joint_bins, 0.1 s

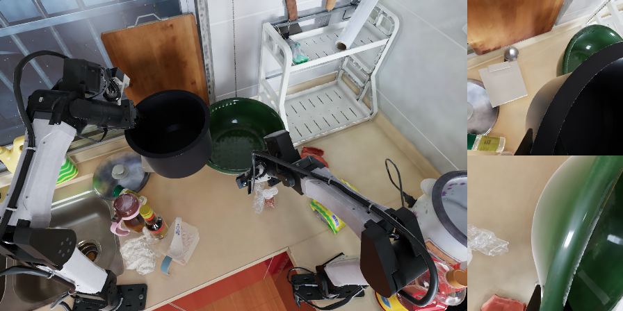R joints 25 80 54 -24 0 -92, 340 -149 133, 58 28 -77, 68 36 64, 11. L joints -10 97 114 -71 17 -10, 391 188 319, 52 -38 -77, -19 -92 33, 14. Camera -112 -47 875, 55 -2 -83, -5 -100 -1

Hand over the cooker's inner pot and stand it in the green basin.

129 125 125 129 129 129 0 128 128 128 128 128 128 0
